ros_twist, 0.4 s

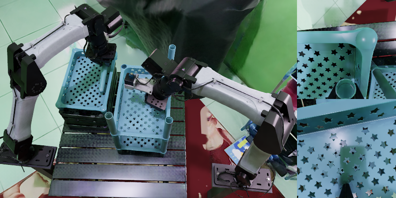R 180 -39 191, 7 43 -90, 99 -17 0, 0. L 344 142 154, 4 -4 -100, -2 -100 4, 20. Camera -223 -80 950, 48 4 -88, 10 -99 1

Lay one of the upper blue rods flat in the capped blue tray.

right_twist: {linear: {x: 0.000, y: 0.000, z: 0.000}, angular: {x: 0.00, y: 0.00, z: 0.00}}
right_gripper: {position: 0.000}
left_twist: {linear: {x: 0.001, y: 0.000, z: 0.001}, angular: {x: -0.01, y: -0.01, z: 0.00}}
left_gripper: {position: 0.000}
